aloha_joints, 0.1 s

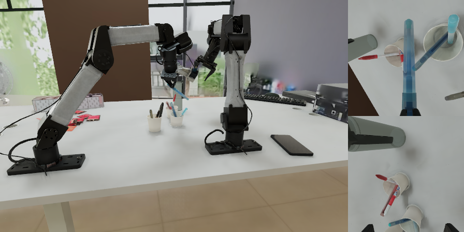R joints -8 104 108 -77 -22 23, 398 -304 227, 32 34 -88, -40 -80 -45, 68. L joints -66 130 137 -74 -24 54, 274 -131 199, 52 -16 -84, -75 38 -54, 7. Camera -580 22 329, 94 -18 -31, -18 -98 0
[-1.148, 2.263, 2.394, -1.294, -0.416, 0.947, 0.07, -0.142, 1.813, 1.882, -1.338, -0.390, 0.404, 0.72]

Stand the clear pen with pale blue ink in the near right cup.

[-1.145, 2.268, 2.402, -1.302, -0.418, 0.954, 0.00, -0.140, 1.799, 1.883, -1.341, -0.389, 0.408, 0.72]
